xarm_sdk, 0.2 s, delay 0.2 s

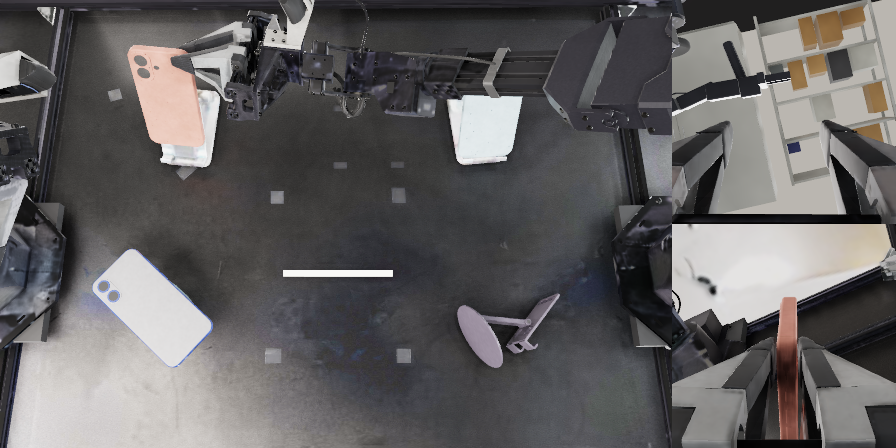R 227 182 174, 10 100 2, 92 -8 -39, 11. L -68 284 360, -85 -10 -51, -3 -97 23, 49. Camera -160 -7 805, 28 1 -96, 0 -100 -1
right.set_servo_cartesian([227.1, 181.7, 174.2, -87.2, -67.1, -8.1])
right.set_gripper_position(156)
left.set_servo_cartesian([-68.4, 284.3, 360.0, 155.4, 55.8, -22.2])
left.set_gripper_position(698)

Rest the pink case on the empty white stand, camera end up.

right.set_servo_cartesian([224.1, 181.6, 146.3, -90.8, -66.1, -5.0])
right.set_gripper_position(0)
left.set_servo_cartesian([-68.3, 284.4, 360.2, 155.4, 55.8, -22.3])
left.set_gripper_position(709)
